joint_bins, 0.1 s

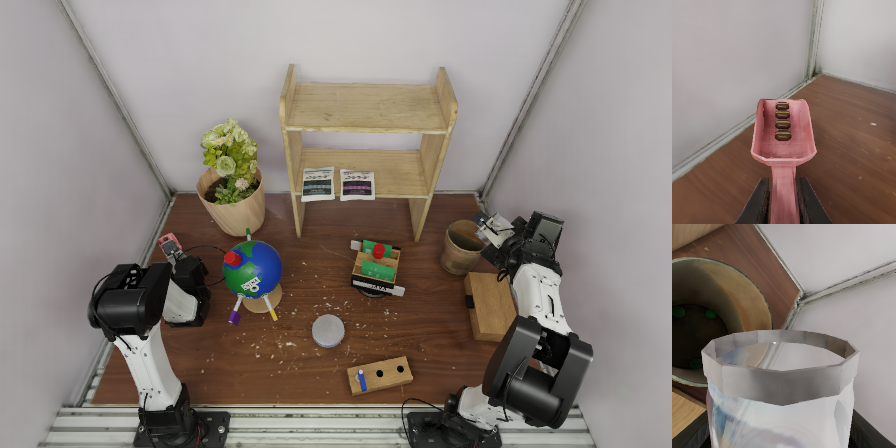R joints -28 84 62 -13 -13 -67, 405 -475 187, 78 -16 -61, 39 -63 67, 77. L joints 3 114 32 66 -34 -9, 423 423 61, 77 60 -23, 61 -79 -1, 22. Camera -125 -42 883, 64 0 -77, 0 -100 0

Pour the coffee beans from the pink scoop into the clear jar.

129 125 128 120 125 129 173 127 121 125 123 126 128 42
